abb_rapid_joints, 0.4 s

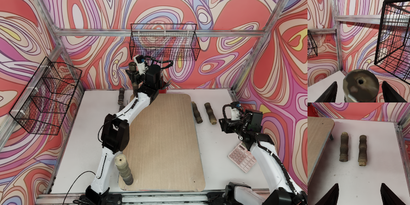R joints -11 63 45 -22 -12 -11, 336 -330 191, 78 7 -63, 9 -100 0, 65. L joints -30 134 125 15 -76 2, 576 160 345, 69 72 1, 72 -69 6, 67. Camera -112 61 894, 63 -2 -78, -2 -100 1
T_ROB_R: MoveAbsJ [-10.8,63.4,45.2,-21.7,-11.9,-10.8], vmax, fine, tool0;
T_ROB_R: g_MoveTo 65.2;
T_ROB_L: MoveAbsJ [-30.4,133.8,124.6,14.6,-75.9,1.6], vmax, fine, tool0;
T_ROB_L: g_MoveTo 67.1;

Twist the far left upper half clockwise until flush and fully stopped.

T_ROB_R: g_MoveTo 66.2;
T_ROB_L: MoveAbsJ [-30.9,136.9,126.4,14.8,-78.8,2.8], vmax, fine, tool0;
T_ROB_L: g_MoveTo 62.8;
